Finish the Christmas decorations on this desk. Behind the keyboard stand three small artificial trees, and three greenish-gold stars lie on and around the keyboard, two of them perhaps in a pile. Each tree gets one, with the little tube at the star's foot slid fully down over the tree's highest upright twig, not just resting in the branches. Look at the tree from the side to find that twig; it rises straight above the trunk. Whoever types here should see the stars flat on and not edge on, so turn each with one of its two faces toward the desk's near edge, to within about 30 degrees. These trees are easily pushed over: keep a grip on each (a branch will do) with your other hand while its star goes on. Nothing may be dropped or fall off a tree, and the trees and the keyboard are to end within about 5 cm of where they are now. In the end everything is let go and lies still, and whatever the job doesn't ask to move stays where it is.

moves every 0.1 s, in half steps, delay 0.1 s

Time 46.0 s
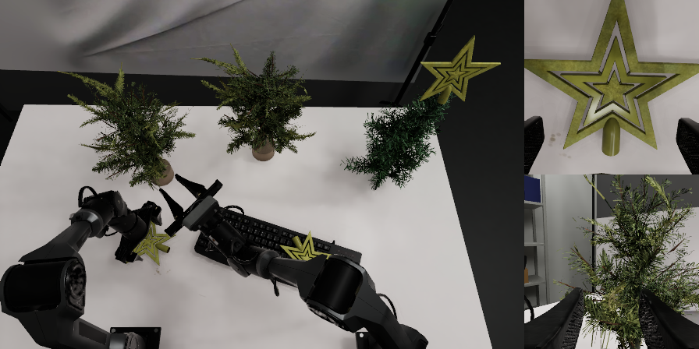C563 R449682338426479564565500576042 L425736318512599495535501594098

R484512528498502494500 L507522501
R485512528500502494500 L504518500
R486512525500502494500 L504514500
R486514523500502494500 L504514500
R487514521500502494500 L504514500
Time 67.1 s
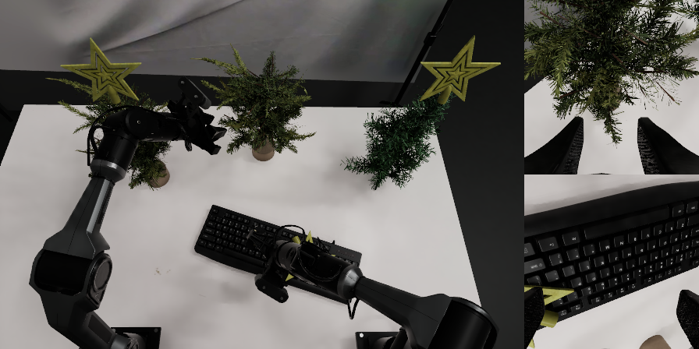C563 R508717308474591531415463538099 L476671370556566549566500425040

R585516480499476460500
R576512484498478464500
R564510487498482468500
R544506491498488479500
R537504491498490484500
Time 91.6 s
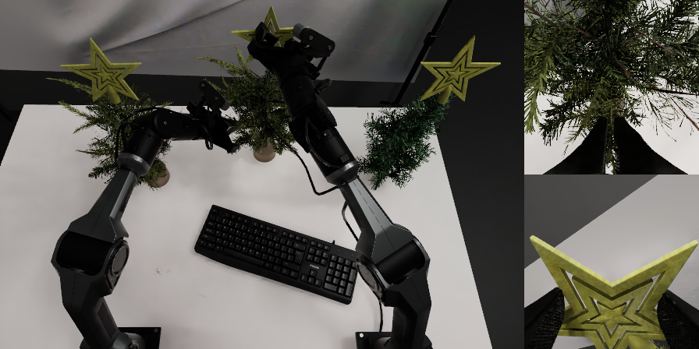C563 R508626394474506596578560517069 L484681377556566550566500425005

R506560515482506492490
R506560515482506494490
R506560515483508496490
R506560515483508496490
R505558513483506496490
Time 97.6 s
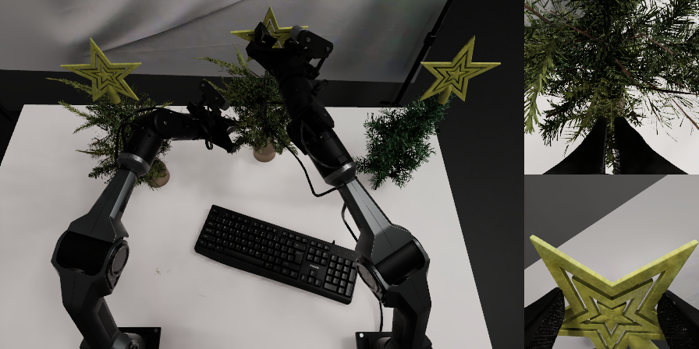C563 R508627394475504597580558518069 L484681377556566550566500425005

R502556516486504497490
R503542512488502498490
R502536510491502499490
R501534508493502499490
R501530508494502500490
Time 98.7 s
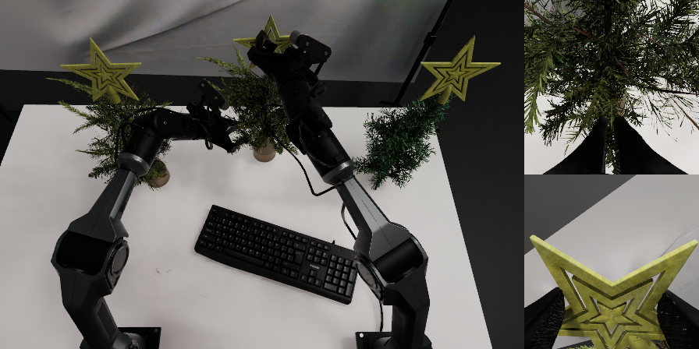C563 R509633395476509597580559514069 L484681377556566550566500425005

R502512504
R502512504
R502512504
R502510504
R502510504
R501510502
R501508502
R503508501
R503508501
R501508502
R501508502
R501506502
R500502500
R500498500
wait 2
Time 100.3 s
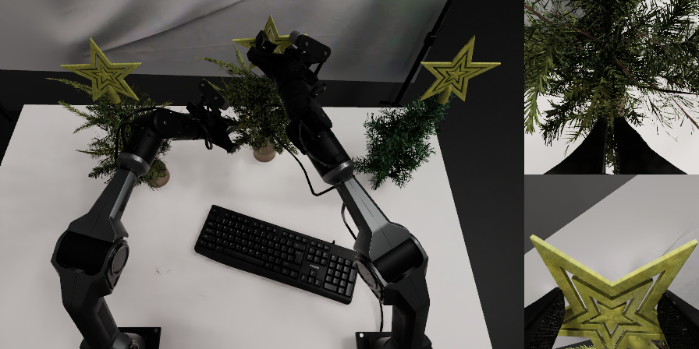C563 R509633395476509597580558514069 L484681377556566550566500425005

R500498500501500502532
R500498500501500502532
R500494500501500502526
R501474493505500502506
R503470492506500504500
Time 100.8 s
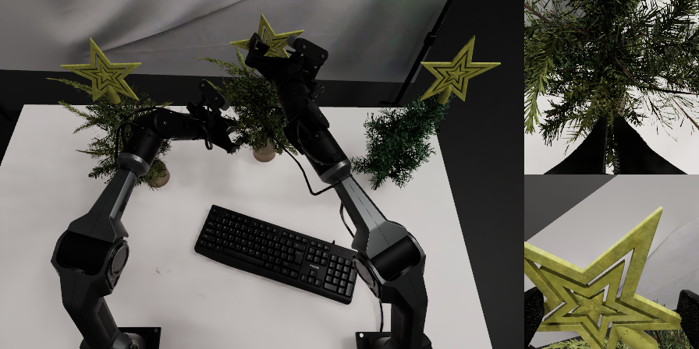C563 R509637396477513596581558511099 L484681377556566550566500425005

R503470492506500504500
R501470493505500502500
R501472493507500501500
R501474493507498501500
R500478478505498502500 L500500500500500500535
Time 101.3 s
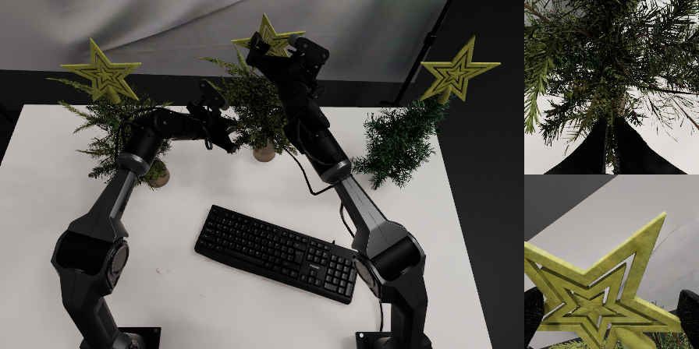C563 R509637396478513597581558511099 L484681377556566550566500425005

R503478464 L500500500500500500535
R506480446 L500500500500500500525
R507480432505496502500 L500500500500500500506
R507476423505494502500 L493490492
R506472420505494502500 L483480485
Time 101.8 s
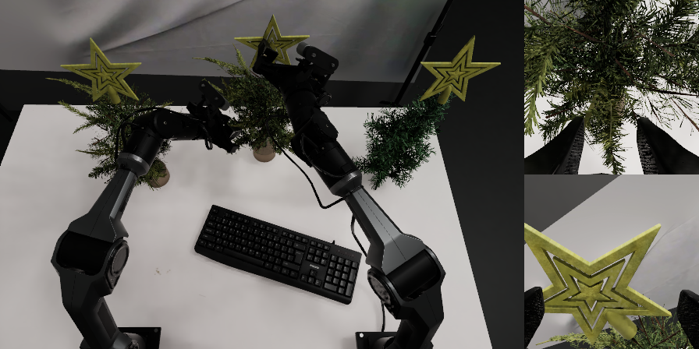C563 R514635388480513597581557509099 L484681377556566550566501425039

R512466419505494502500 L471466471
R519466419503494503500 L461458464
R511474443503496503500 L471470471
R503484471 L472474468
R495496489 L475478465
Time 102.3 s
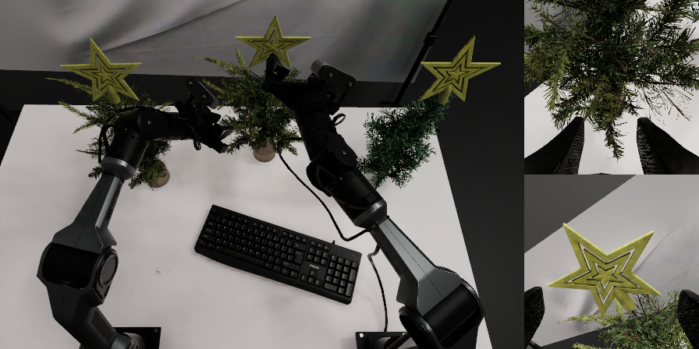C563 R517629374478510597581558512099 L479673373556565551566501425039

R493502494 L474480463
R493500494 L479482465
R493498494 L483488468
R496496495 L488494470
R497496497 L490496476
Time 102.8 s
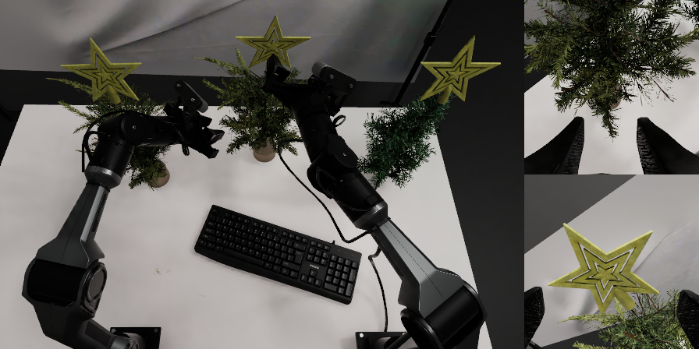C563 R517629374478511597580558512099 L474669367556566551567501425039

R497498499 L491496478
L493496479
L493496479
L493496479
L496498484
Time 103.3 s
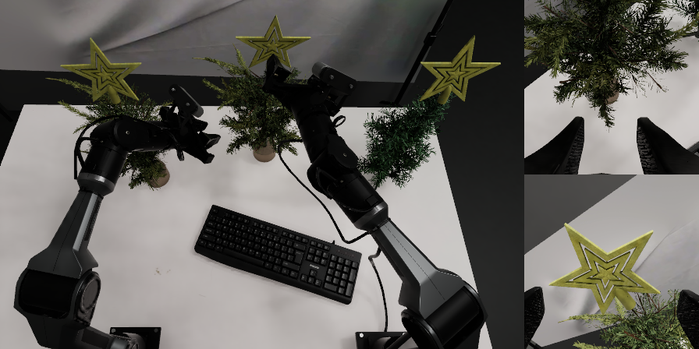C563 R517629374478510597580558512099 L473668363556566551567501425039

L498500490
L500502494
L500502496
L500500496
hold
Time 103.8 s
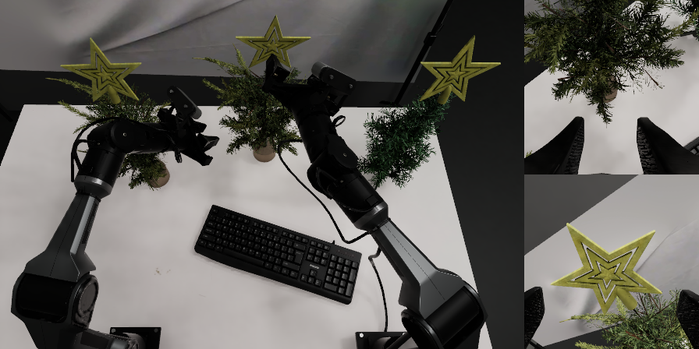C563 R517629373477510597580558513099 L472667362556566550566501425039

hold
hold
hold
hold
hold
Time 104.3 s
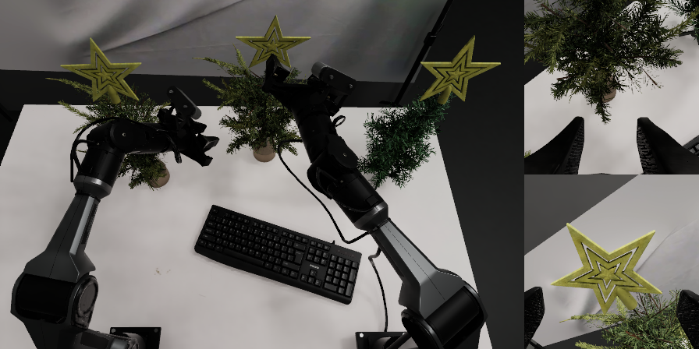C563 R517629373477510597580558513099 L472667361556566550566500425039

hold
hold
hold
hold
hold
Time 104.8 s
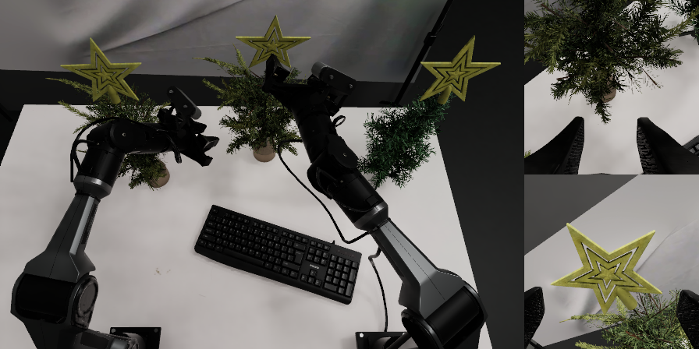C563 R517629373477510597580558513099 L472667361556566550566500425039

hold
hold
hold
hold
hold
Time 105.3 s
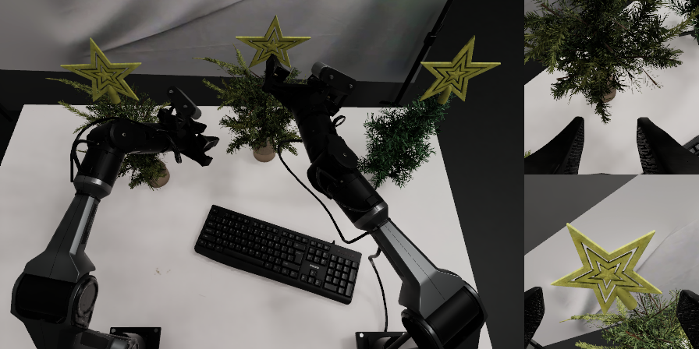C563 R517629373477510597580558513099 L472667361556566550566500425039

done
